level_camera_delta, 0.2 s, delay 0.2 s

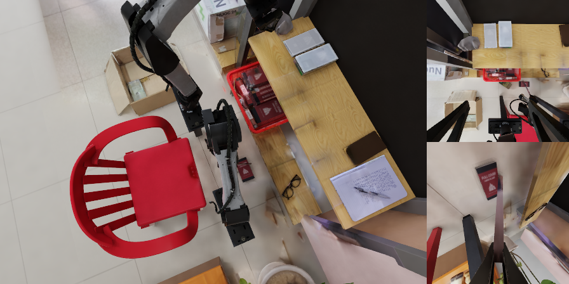R 105 979 82, 48 82 -31, 88 -44 18, 12. L 143 467 462, 44 88 17, 38 -1 -93, 93. Camera 1232, 0 98 20, 100 0 0

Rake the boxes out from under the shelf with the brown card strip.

R505448501499502501488 L500500500
